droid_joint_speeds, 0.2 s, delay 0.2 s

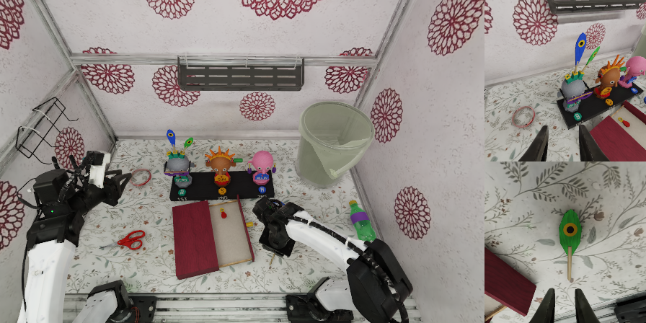R joints 38 78 47 -60 -1 65, 164 -175 66, 2 1 -100, -46 -89 -2, 20. L joints 15 51 52 -27 35 15, 298 286 306, 87 -37 -34, -39 -92 0, 30. Camera -134 -58 887, 64 -1 -77, -1 -100 1

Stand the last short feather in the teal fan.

[0.01, 0.00, 0.00, 0.01, 0.00, 0.01, 0.80, 0.00, 0.00, 0.00, 0.00, 0.00, 0.00, 0.68]
